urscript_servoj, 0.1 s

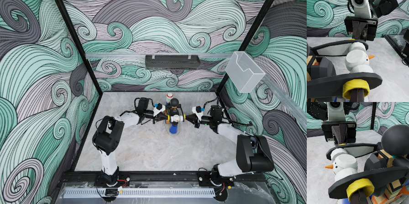R joints -1 85 41 9 -70 -32, 327 -152 178, 30 93 -19, 95 -31 -2, 0. L joints -26 107 64 12 65 25, 325 -26 174, -7 -98 -21, -100 6 5, 0. Camera -138 68 869, 66 -1 -75, 0 -100 0
servoj([-0.0131, 1.4894, 0.7136, 0.1641, -1.2244, -0.5579]) # right
rq_move(255) # right
servoj([-0.4512, 1.8689, 1.1242, 0.2145, 1.1272, 0.4323]) # left
rq_move(255) # left

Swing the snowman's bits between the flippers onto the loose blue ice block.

servoj([0.0035, 1.4317, 0.7739, 0.1623, -1.2460, -0.5620]) # right
servoj([-0.4633, 1.8047, 1.1799, 0.2299, 1.1120, 0.4340]) # left
